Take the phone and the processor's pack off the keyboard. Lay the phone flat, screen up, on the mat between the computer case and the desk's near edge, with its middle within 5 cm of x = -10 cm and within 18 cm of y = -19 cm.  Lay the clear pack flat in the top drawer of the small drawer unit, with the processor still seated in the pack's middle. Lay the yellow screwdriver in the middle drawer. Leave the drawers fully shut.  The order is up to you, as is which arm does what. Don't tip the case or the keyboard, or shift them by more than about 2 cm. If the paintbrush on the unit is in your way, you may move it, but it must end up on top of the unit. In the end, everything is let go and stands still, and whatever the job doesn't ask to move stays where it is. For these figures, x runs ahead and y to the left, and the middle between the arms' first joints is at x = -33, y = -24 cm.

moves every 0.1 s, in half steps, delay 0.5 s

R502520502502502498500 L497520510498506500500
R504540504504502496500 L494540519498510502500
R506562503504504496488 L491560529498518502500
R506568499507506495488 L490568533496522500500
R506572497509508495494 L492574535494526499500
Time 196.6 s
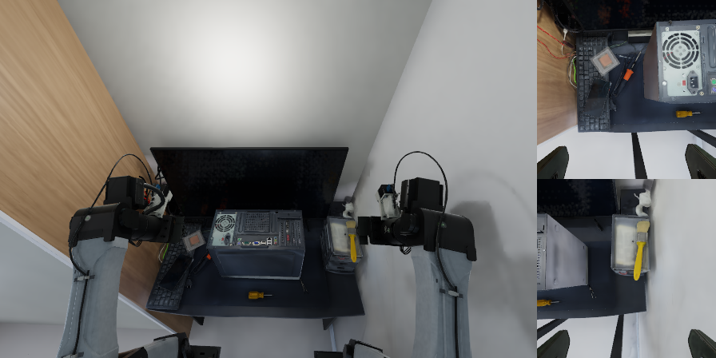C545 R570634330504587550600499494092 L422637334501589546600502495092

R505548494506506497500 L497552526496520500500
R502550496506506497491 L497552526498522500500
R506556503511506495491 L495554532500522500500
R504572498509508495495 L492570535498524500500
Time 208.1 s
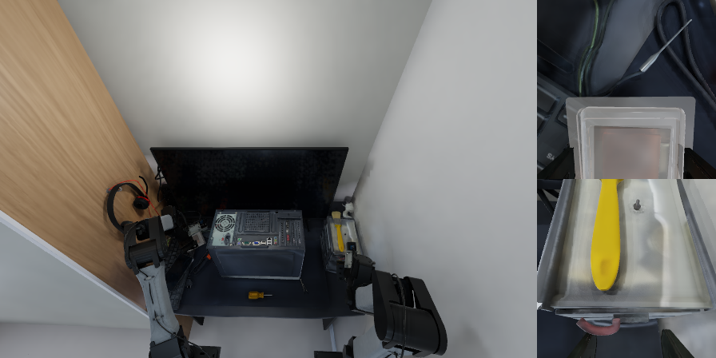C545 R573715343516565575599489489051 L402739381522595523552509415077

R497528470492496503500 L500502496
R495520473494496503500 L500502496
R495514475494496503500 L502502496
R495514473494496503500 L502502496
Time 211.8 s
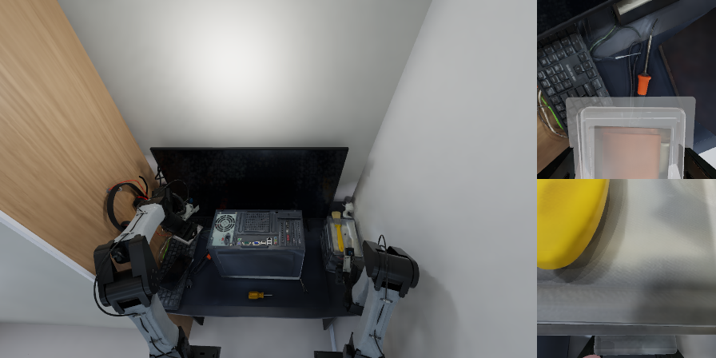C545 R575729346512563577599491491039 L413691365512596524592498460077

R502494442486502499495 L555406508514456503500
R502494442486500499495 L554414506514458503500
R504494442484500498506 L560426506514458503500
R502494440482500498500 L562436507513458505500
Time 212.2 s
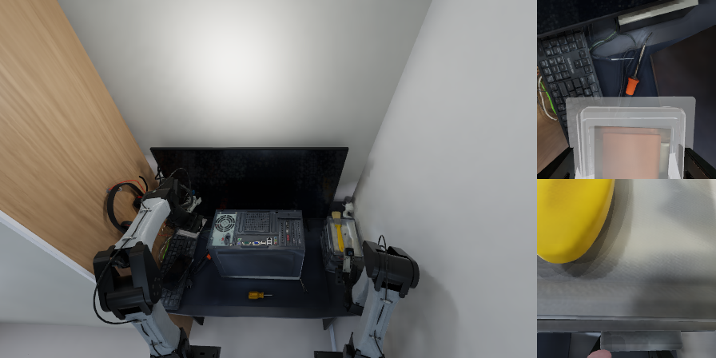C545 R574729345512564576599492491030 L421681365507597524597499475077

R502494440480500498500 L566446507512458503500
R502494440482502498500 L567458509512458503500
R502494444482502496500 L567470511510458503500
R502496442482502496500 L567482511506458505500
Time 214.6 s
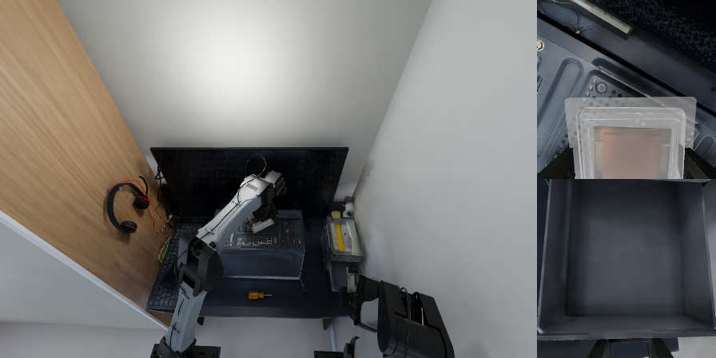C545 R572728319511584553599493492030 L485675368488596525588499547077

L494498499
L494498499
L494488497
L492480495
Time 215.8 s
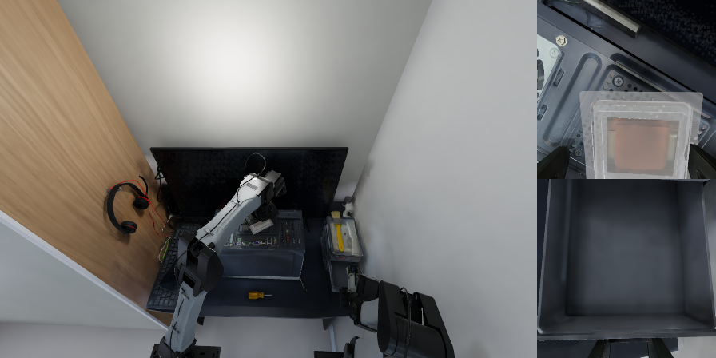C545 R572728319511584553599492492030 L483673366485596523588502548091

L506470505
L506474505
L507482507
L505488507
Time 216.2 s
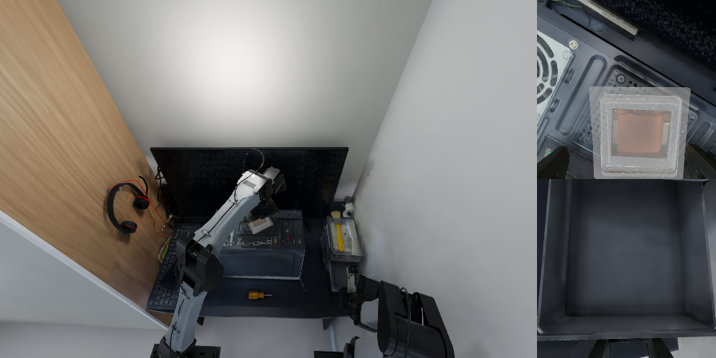C545 R572728319511584553599492492030 L482669365486596524588501548091

L505488507
L505488507
L505488507
L504492504
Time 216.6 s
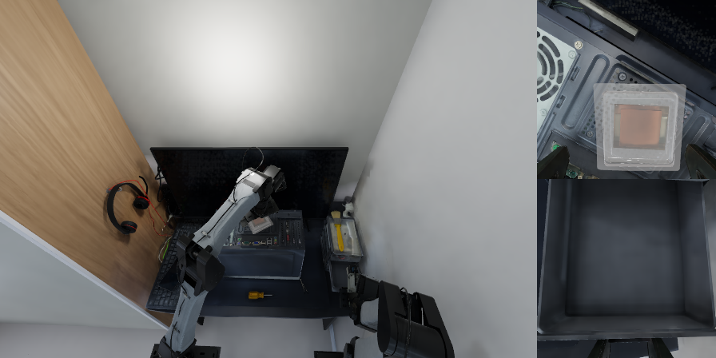C545 R572728319511584553599492492030 L482666365486596524588501548091

L504496502
hold
hold
hold
hold
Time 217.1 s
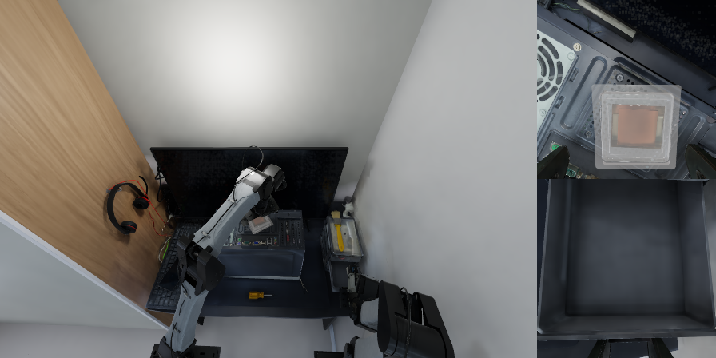C545 R572728319511584553599492492030 L483665365486596525588500548091

R502500500500502498520 L477500491500506500500
R502500500500502498520 L456498483502510500500
R494494497500500502511 L431492467502516502500
R487488493499498506500 L411470464506518499500
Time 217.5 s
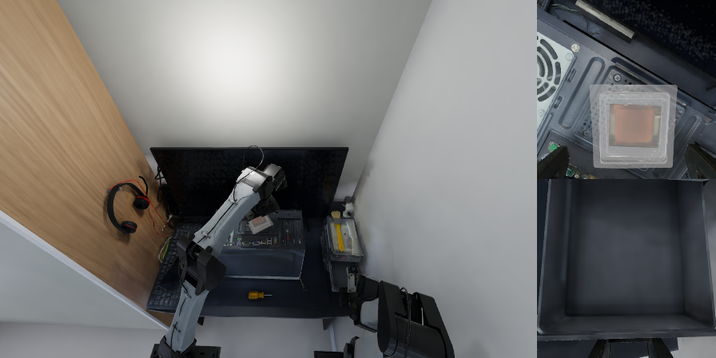C545 R572728319511584552599492492030 L483665366487596526588499548091

R483484490497498508500 L405460464508520497500
R485486494499496508500 L431470471506518497500
R478488498499490506500 L435482467504522498500
R470488499498484504500 L433492465502524498500
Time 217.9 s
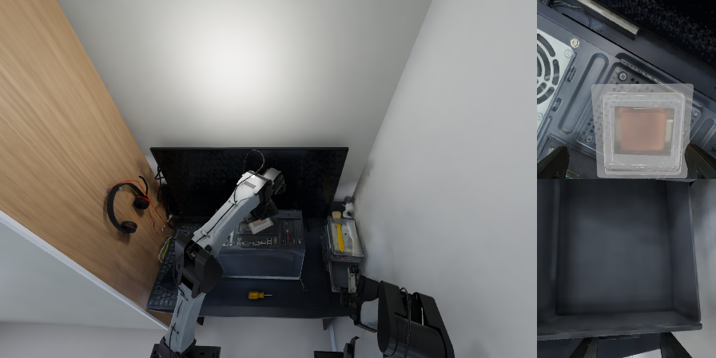C545 R574728318515585551599488490049 L481669364485596524589502546091

R462486498496476504500 L418490457502524498500
R468488503500478504500 L437484467504520496500
R467490509502474502500 L439484465504522496500
R459494508500470502500 L435490465504524498500
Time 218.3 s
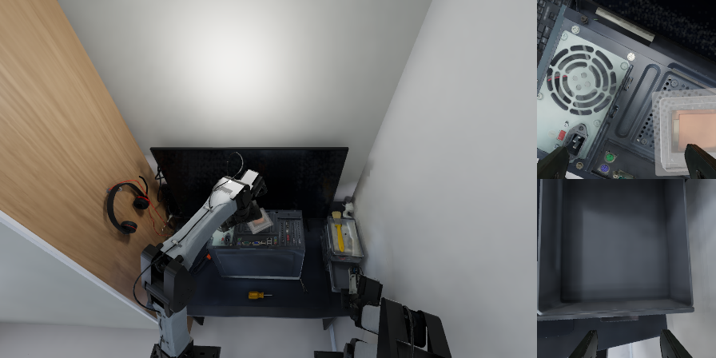C545 R573726315515586549599488490049 L468666360487595529591501540091

R451498505498464502500 L422494460504526498500
R459498506500470502500 L443490468504522498500
R457498504498470504500 L445492466504524498500
R452498499496468504500 L440498463504526496500
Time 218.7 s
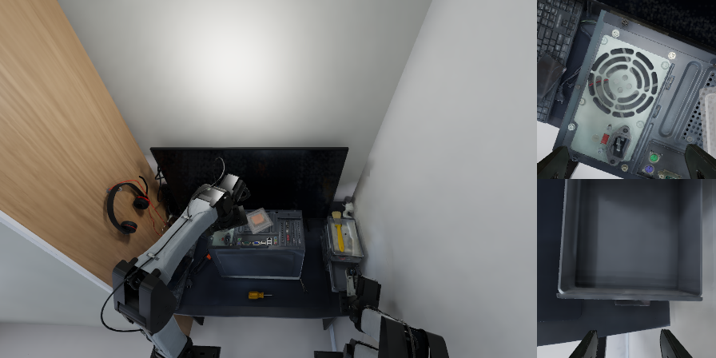C545 R571724314513587547599487497049 L456665355488594531594501533091

R450498501498464504500 L424500458504528496500
R459496506500470504500 L449494466506526497500
R455496503498468504500 L455502471506528499500
R448496500498462504500 L449516470506530499500
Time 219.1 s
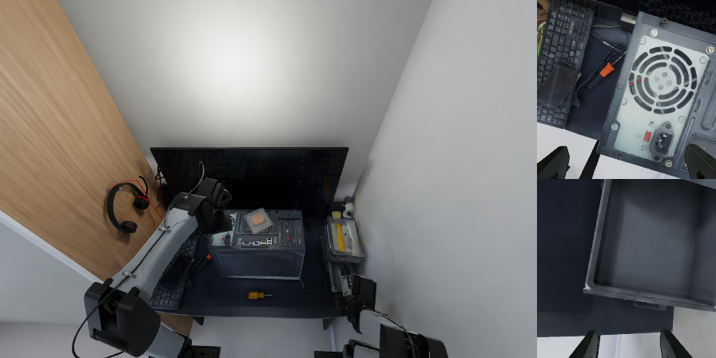C545 R567724314509588547598484510049 L445664351490594533596501526091

R445494504500462504500 L439522467504528498500
R445492506498460504496 L445534470506532499500
R441494504495458506500 L454546477508534497500
R445490508497460506500 L462552478506534497500
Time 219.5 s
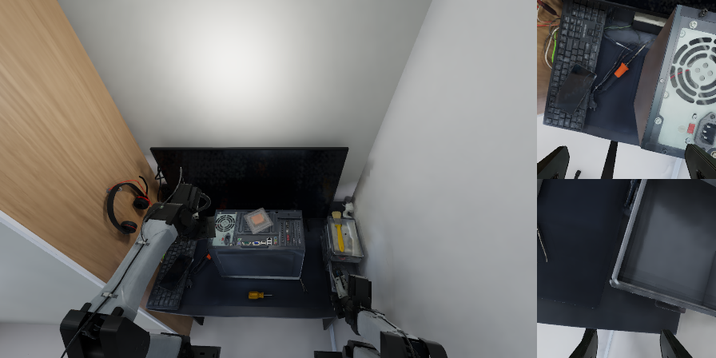C545 R562724313505589546596482523049 L433664346492593535598501519091

R444486514501462506500 L472560483504532496500
R442488512499462506500 L477566490506532497500
R441488510499460506500 L479574490506530497500
R453488511499470508500 L489556489504526496500
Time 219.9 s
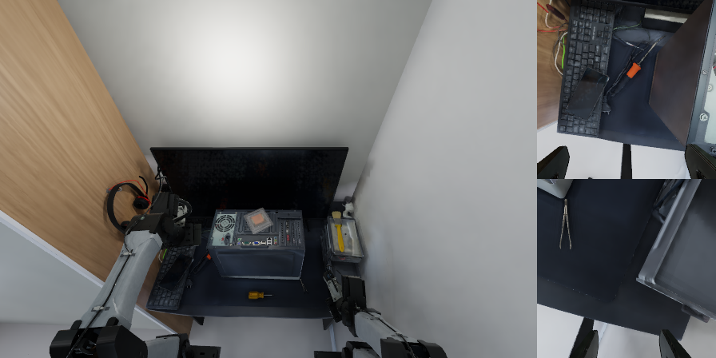C545 R557725311500590543590481540047 L421669343494593537599502512091

R449490509497470508500 L491560489502524496500
R441492508497468508500 L487570495505524494500
R435494507495464508500 L479586490503524494500
R447494504495472508500 L489570487501522494500
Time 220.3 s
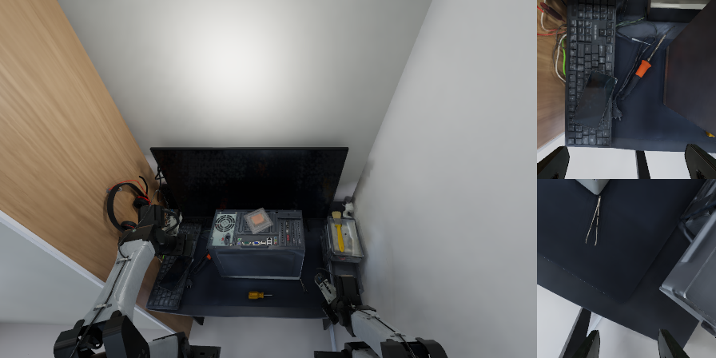C545 R551724310495591540581480555046 L413679342497592539600502501091

R439496506495472506500 L491566487503524494500
R427498506493470505500 L487568495507524495500
R421500508493468505500 L481582490505524494500
R438496512495478506500 L496566485503522494500
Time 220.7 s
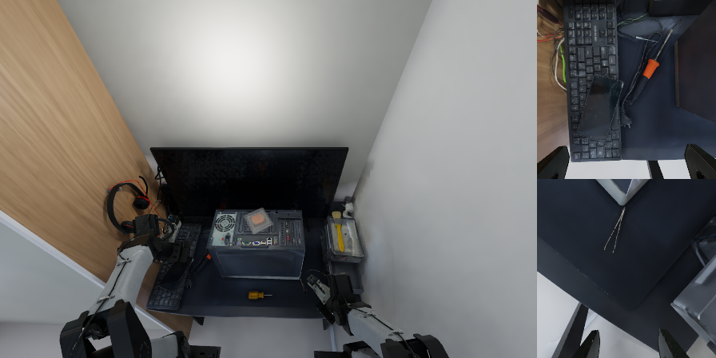C545 R546724311491592539572479566046 L408689343500591542600503493091

R432498513497480506500 L495564487505524494500
R418500513495478506500 L489566493507524495500
R406504512494476503500 L483582488505524494500
R424502512495482506500 L496564483503520492500
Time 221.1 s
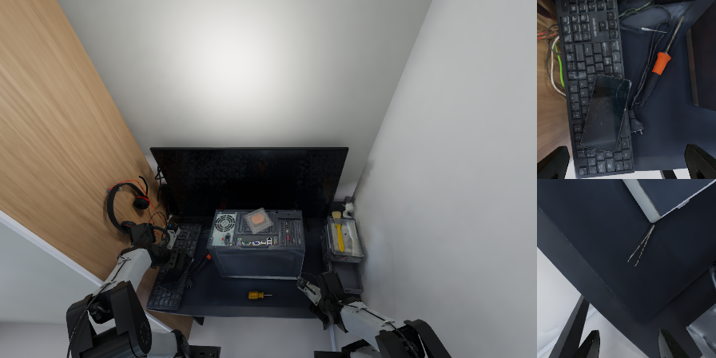C545 R538724310487593534560480578046 L403700343502591542599504486091

R422504512495484506500 L497560488507522493500
R415506509496480504500 L490562495511522495500
R400508510494476503500 L485576490507524495500
R421504508495482506500 L498558486505520492500
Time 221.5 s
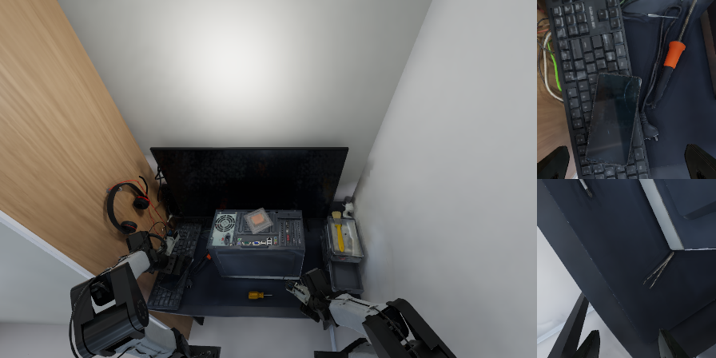C545 R528725311484594530548481585046 L398711343505590543598505479091

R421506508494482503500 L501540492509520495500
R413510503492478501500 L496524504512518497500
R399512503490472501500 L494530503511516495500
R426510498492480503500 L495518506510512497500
